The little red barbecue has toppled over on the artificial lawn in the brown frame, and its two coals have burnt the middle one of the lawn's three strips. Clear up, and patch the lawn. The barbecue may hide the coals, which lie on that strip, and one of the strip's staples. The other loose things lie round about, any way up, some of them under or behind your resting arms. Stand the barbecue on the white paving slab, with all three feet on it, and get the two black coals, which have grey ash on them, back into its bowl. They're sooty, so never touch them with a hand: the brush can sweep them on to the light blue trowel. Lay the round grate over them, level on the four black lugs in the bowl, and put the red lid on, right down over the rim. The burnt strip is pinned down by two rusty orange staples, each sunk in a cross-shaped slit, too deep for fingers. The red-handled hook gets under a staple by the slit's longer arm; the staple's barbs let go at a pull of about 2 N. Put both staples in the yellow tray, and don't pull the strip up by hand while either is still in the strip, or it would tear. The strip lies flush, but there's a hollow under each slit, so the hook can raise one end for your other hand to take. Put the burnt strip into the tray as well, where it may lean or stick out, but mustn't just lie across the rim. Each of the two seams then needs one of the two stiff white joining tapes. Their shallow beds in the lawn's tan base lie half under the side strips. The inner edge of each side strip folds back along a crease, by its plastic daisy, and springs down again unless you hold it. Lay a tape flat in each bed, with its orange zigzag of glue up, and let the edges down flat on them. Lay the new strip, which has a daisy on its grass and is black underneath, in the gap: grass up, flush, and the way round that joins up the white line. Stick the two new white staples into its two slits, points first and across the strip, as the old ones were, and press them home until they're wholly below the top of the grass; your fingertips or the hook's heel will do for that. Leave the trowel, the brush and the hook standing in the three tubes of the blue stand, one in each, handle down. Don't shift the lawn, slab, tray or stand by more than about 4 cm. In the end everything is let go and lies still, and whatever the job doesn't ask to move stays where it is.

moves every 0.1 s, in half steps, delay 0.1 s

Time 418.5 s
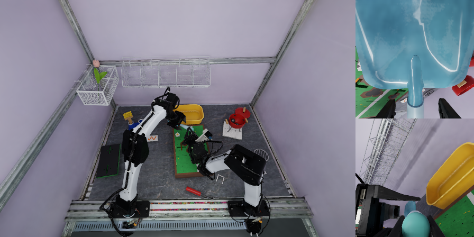C550 R517678375487495599550586511023 L508685383550586512552459575050

hold
L500502500500500500460
L500502500500500500460
L500502500500500500467
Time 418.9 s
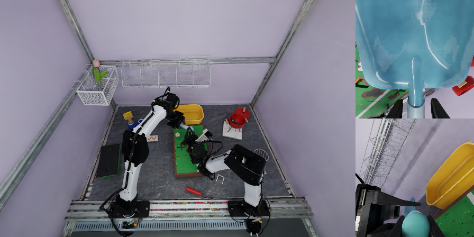C550 R517678375487495599550586511023 L508685383550586512552459575026

L500502500500500500481
L500502500500500500481
L498502501500500500481
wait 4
R498500501500500500524
R500498500500500500524
